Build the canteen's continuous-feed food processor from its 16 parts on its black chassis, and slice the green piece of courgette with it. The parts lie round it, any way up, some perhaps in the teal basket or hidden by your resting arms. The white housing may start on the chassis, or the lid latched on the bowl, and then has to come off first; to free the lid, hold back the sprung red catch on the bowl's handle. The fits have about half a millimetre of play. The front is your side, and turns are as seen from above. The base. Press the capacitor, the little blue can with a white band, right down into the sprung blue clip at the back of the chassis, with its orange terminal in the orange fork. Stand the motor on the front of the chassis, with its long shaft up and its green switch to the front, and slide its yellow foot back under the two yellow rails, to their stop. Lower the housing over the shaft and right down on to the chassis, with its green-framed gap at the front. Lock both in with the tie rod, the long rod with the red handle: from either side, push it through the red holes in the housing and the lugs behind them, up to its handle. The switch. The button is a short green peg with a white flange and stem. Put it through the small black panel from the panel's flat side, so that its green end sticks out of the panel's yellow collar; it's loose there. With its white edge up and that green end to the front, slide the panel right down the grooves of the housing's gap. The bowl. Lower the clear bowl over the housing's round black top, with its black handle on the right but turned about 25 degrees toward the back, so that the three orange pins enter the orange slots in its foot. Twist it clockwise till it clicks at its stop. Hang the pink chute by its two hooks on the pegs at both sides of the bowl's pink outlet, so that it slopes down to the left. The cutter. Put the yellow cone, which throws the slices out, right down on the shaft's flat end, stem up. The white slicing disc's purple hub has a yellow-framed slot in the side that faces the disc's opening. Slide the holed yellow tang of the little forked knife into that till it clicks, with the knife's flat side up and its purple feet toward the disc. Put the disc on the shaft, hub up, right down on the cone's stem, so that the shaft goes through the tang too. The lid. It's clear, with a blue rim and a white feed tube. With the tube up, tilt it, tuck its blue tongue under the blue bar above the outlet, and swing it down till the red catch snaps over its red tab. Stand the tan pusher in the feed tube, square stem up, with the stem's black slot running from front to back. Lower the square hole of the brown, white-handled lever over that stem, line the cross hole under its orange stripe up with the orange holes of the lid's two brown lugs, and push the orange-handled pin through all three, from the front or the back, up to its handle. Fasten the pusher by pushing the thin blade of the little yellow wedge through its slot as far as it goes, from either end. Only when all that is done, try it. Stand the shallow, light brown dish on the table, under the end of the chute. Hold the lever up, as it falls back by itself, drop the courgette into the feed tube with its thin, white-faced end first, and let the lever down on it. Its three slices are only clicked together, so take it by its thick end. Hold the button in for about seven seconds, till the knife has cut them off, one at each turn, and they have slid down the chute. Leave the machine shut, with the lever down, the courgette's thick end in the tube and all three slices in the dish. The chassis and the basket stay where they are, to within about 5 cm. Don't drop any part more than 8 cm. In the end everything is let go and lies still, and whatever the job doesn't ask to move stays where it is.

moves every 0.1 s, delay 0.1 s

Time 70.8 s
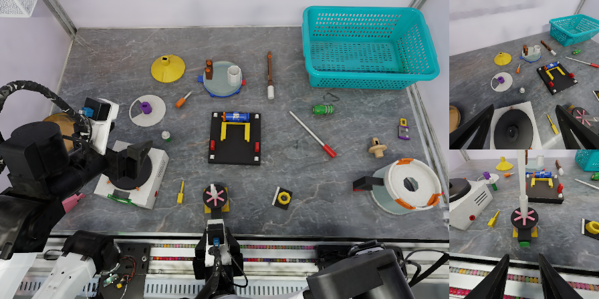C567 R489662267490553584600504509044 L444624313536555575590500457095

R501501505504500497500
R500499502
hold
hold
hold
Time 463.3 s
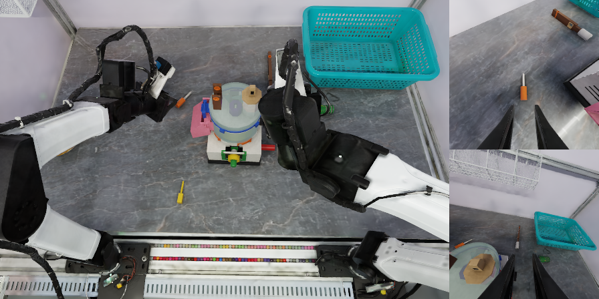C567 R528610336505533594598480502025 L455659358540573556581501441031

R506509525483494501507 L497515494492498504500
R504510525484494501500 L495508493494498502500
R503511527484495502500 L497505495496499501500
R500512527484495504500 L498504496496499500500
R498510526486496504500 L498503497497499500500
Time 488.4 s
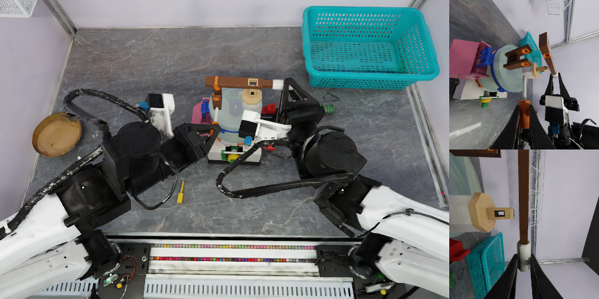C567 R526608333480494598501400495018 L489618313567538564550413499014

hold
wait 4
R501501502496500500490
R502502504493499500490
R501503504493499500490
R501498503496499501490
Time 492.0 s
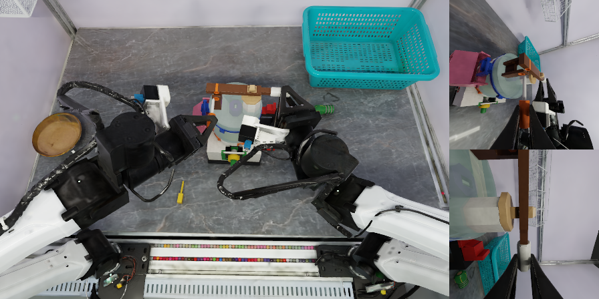C567 R526615333480499598503400500018 L488616317566536566550413498014

R500507500498500497490 L501505500
R500507500498500497490 L501506500
R500507500498500497490 L501506500
R500506500498500497490 L501504500
R500506500498500497490
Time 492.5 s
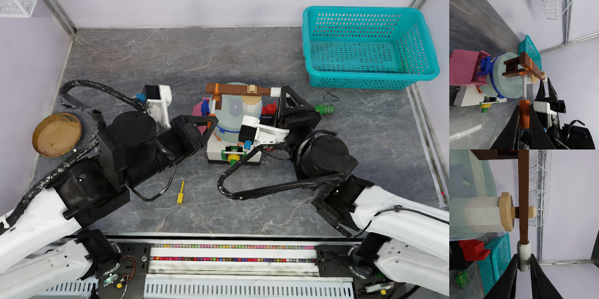C567 R526615333480499598504400499018 L488617317566537565551414498014

R500506500498500497490
R500506500499500497490
R500506500
R500506500
R500505500
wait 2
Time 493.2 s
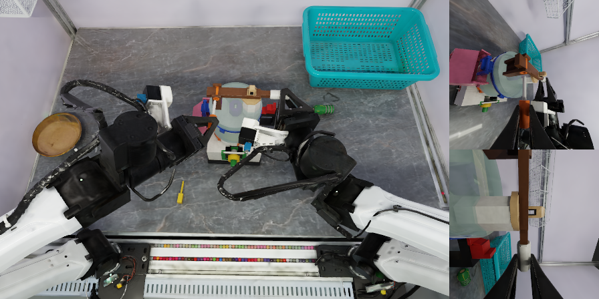C567 R526617333480501598501400501018 L488617317566538565551414498014

hold
hold
R500499500500500500514
R500501501500500500512
R502501493500500500510
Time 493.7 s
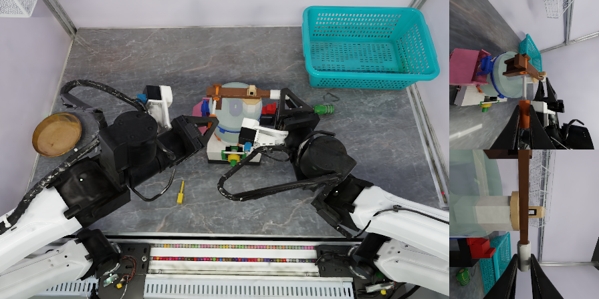C567 R526617333480501598500400501024 L488617317566538565551414498014

R503499485
R503497486
R503493484
R504494486
R504496485
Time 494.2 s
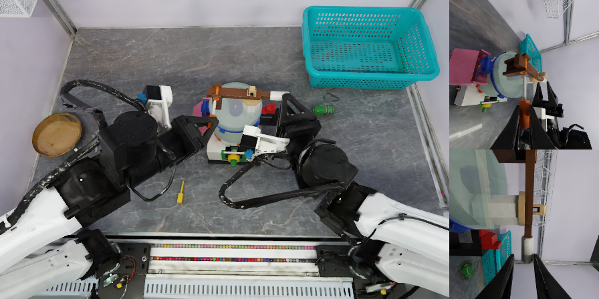C567 R527618329480502598499400502029 L488617317566538565551414498014

R503495489
R503495491
R502496491
R503495490
R503494489
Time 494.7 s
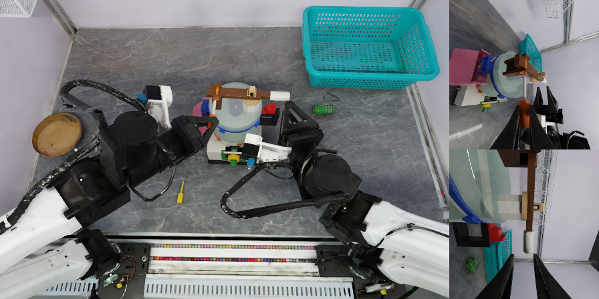C567 R527619325480502598498400502029 L488617317566538565551414498014

R503494489501500503500
R502495492
R501496495
R501496498
R500496498
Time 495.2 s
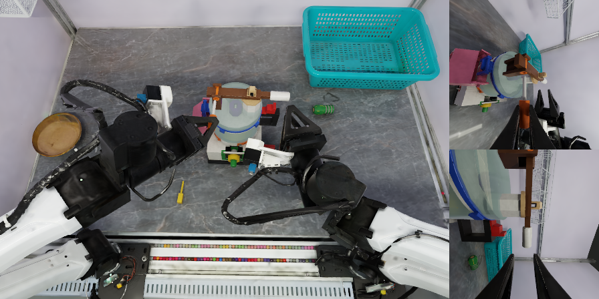C567 R528618323481502598498400502029 L488617317566538565551414498014

R500495498501499503500
R500495498501499503500
R500495498501499503500
R499497498
R499499499
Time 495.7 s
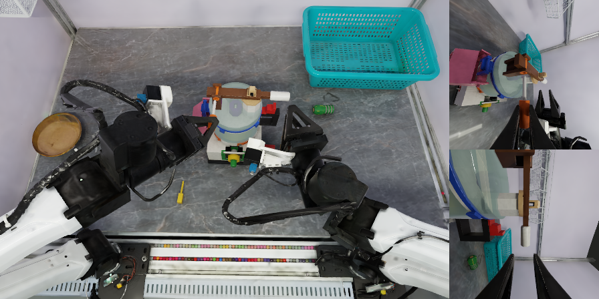C567 R529618322481501598499400501029 L488617317566538565551414498014

hold
hold
R499498500
R499498500
R499498500
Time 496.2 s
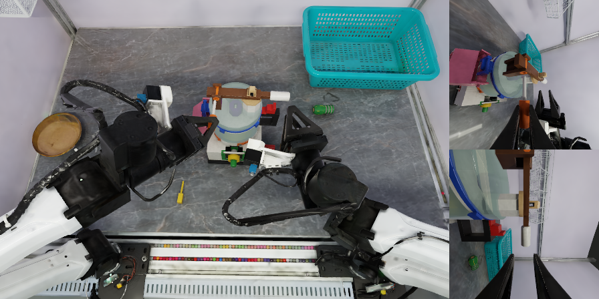C567 R528618322480501598500400501029 L488617317566538565551414498014

R499498500
hold
hold
hold
hold
hold
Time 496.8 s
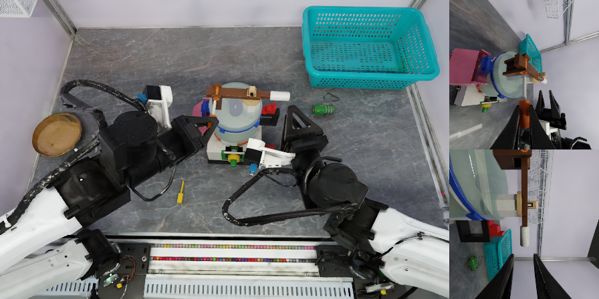C567 R528617322480501598501400501029 L488617317566538565551414498014

hold
L501502501501499498490
L503504503502498497490
L503504502502498497490
L502507501
L500508500
L500508499
L499509499
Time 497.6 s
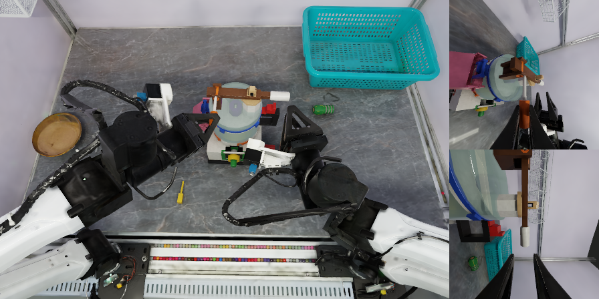C567 R528617322480501598500400501029 L489616318566534566549413496014

L499510498
L500508498
L500504499
hold
hold
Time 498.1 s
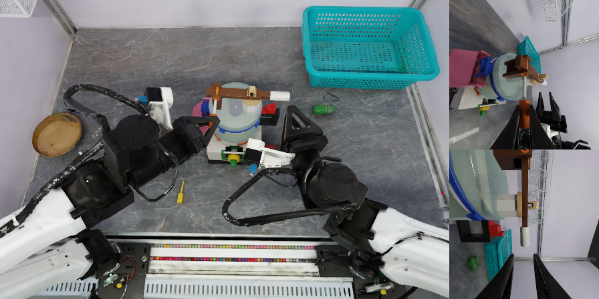C567 R528617322480501598500400501029 L489618318566535567549413498014

hold
hold
L500501500499501501508
L500502501498502501500
L500502503
L501501504
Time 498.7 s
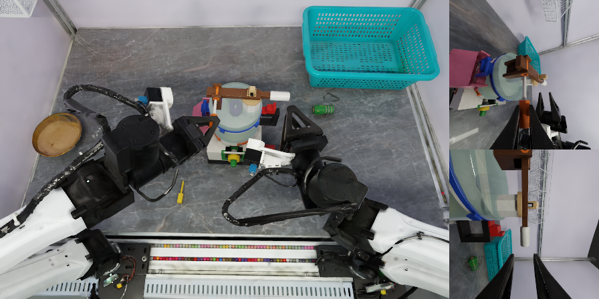C567 R528617322480501598500400501029 L489618318566535567549413498015

L501499505
L501497506
L501495507
L500493509
L500490511
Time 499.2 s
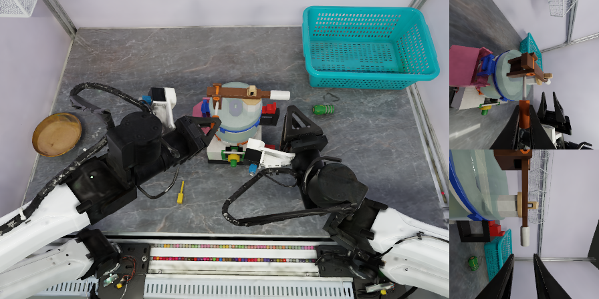C567 R528617322480501598500400501029 L490621318567538564549413500015

L499488512503500499500
L499487512504499499500
L498485512504498499500
L497485512505498499500
L497484512505497499500
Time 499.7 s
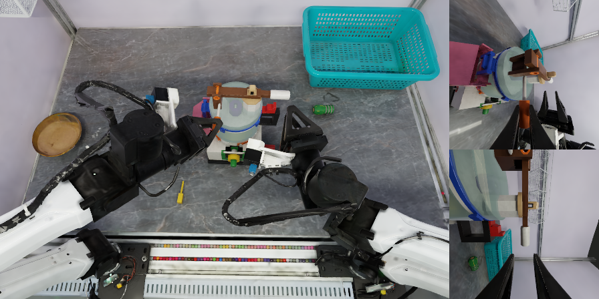C567 R528617322480501598500400501029 L490622318569539561550413500015

L497484511505497499500
L497484511505497499500
L497484511505497499500
L497485510504497499500
L497485510504497498500
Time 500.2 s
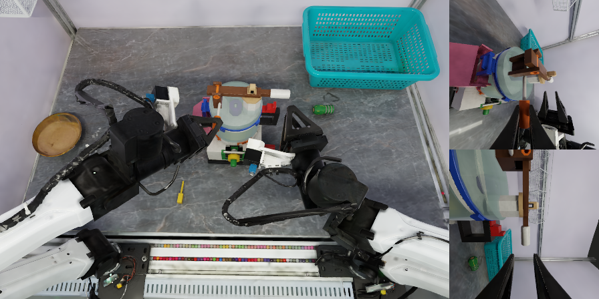C567 R528617322480501598500400501029 L490622319569540561550413500015

L497485510504497498500
L497485509505497498500
L497485510505497498500
L498485506505497498500
L498485502505497498500
L498485502505497498500
L498485499505496498500
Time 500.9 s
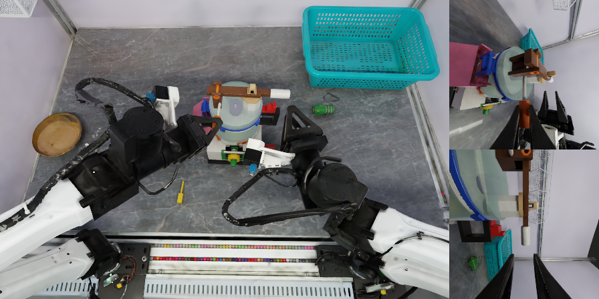C567 R528617322480501598500400501029 L490622319569540561550414500015

L497485496505497498500
L497485496504497498500
L496486495504497498500
L497490492502498498500
L497492492
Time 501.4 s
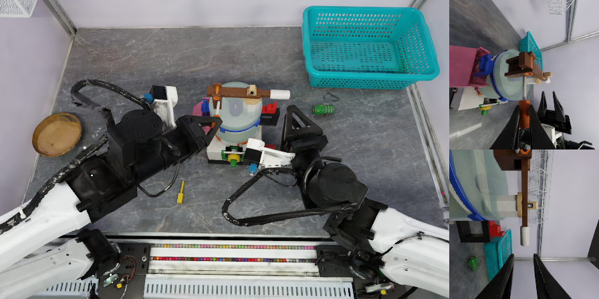C567 R528617322480501598501400501029 L490620318568538563550413498015

L497494493
L498498493
L500500492
L501500492
L501500492
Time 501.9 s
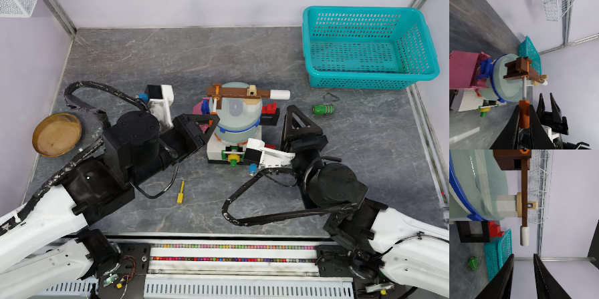C567 R528617322480501598501400501029 L489618319566536566549413498015

L501501493
L501504494
L500506496
L500507497
L500506498
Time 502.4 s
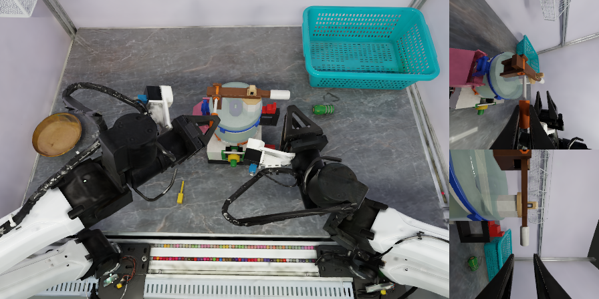C567 R528617322480501598501400501029 L489617317567534566548412497015

L500505498
L500504499
L500503499
hold
hold
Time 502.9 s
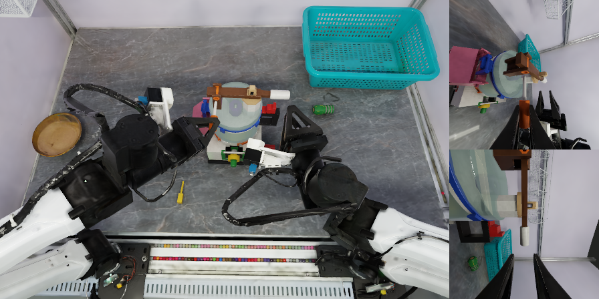C567 R528617322480501598501400501029 L489618317567536565549413498015

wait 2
L500499502
L499499504
L499498505
L501498505
L500498505
L501498505
L501498505
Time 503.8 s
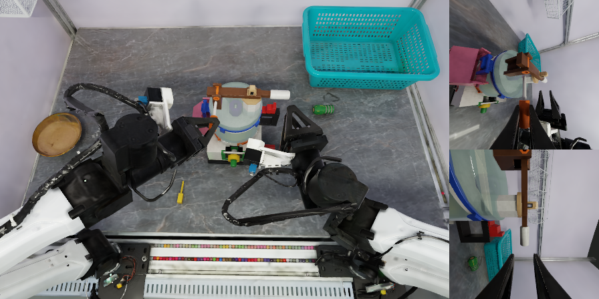C567 R528617322480501598501400501029 L489618317567536565549413498015

L501498504
L501498504
L501498504
L501498504
L502497503
L501495502
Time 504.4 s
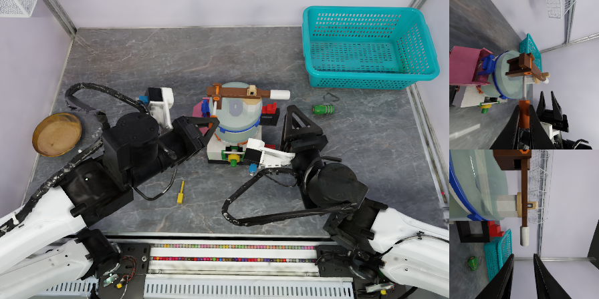C567 R528617322480501598501400501029 L489619317567537564549413499015

L501493502
L501493502
L501493501
L501495501
L501497501
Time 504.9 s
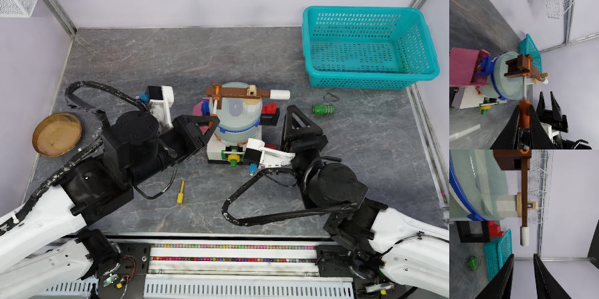C567 R528617322480501598501400501029 L489619318567537565549413498015

L501498500
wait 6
L500500502
L500500504
L500500505
L500500505
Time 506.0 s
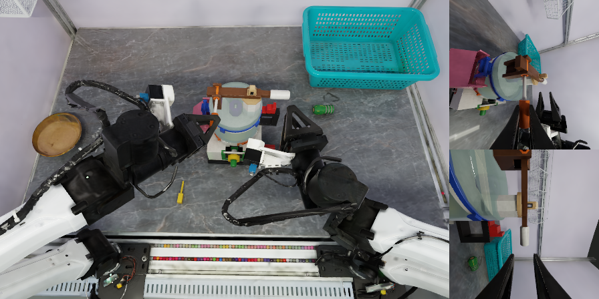C567 R528617322480501598501400501029 L489618318567536565549413498015

L500499506
L500499505
L500500504
hold
hold
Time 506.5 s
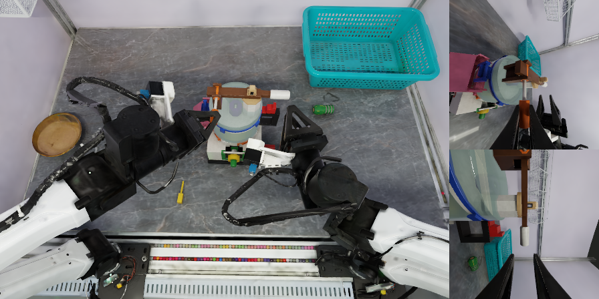C567 R528617322480501598501400501029 L489618320567536565549413498015

hold
hold
L501500503
L501500506
L501500508
L501500509
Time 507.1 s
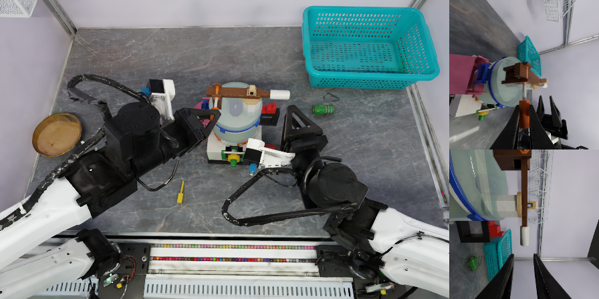C567 R528617322480501598501400501029 L489618322567536565549413498015

L501499509
L501499509
L501500505
L501500505
L500500506
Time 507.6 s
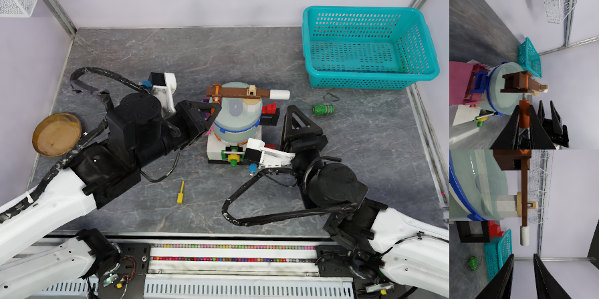C567 R528617322480501598501400501029 L490618325567536565549413499015

L500500505
L501500506
L501500508
L501500508
L500501506
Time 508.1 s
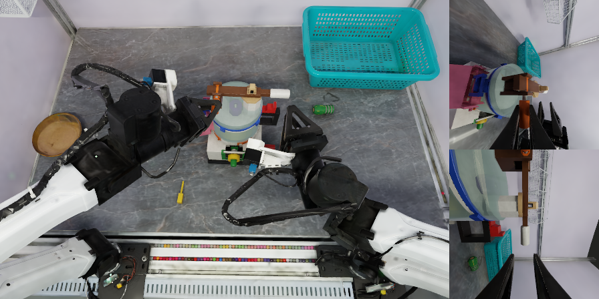C567 R528617322480501598501400501029 L490618327567536564549413498015

L500500503
hold
hold
R505503502495499506500 L500500500501500500514
R510506503491498512500 L500500499501500500514
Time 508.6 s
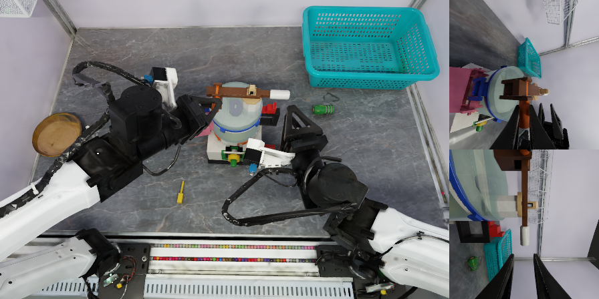C567 R528618322480501598501400501029 L490618328567536564549413498017

R514507503487497518500 L494497493501500500509
R516508503484497521500 L488496487
R514511501482497521500 L482494481
R512514499480497520500 L478496477
R512517497480498520500 L478499470499501509500
